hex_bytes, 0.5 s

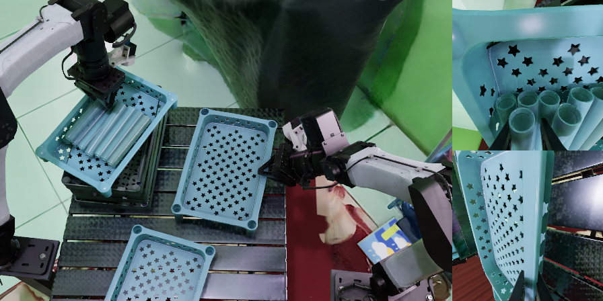R 89 922 439, -70 69 17, 67 72 -15, 11. L -265 845 574, -6 99 -11, 85 0 -52, 31. Camera 988, 0 88 47, 100 0 0

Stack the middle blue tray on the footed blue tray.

8586DE7B78DA83D77E7586878E25F07D59A77CAB09
